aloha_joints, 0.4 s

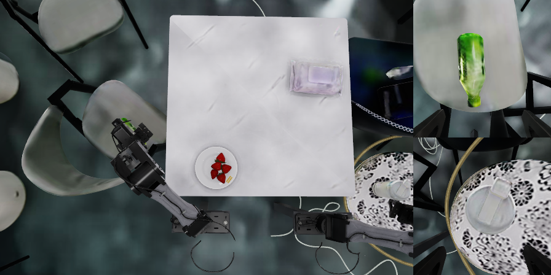R joints -93 118 57 -23 -29 -82, 68 -556 -54, 49 -10 -87, -18 -98 1, 92. L joints 43 138 63 12 6 -3, 334 511 -143, 38 22 -90, 67 -74 10, 92. Camera 155 191 1136, 14 1 -99, 1 -100 -1
[0.747, 2.410, 1.106, 0.202, 0.101, -0.048, 1.00, -1.628, 2.064, 0.992, -0.409, -0.504, -1.431, 1.00]

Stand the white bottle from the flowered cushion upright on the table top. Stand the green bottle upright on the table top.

[0.777, 2.493, 1.101, 0.298, 0.092, -0.067, 1.00, -1.660, 2.145, 1.037, -0.384, -0.567, -1.481, 1.00]
